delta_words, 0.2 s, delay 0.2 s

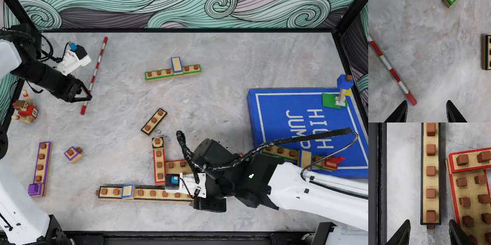R 23 659 132, -48 87 0, 3 2 100, 51. L -299 632 417, 43 89 15, 77 -28 -58, 51. Camera 717, 0 89 45, 100 0 0

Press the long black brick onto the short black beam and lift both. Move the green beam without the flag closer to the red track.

R up 7 away 3 tipaway 1 cw 1 tipleft 1 open 1 L right 47 down 12 away 56 tipaway 11 cw 11 tipright 8 open 1
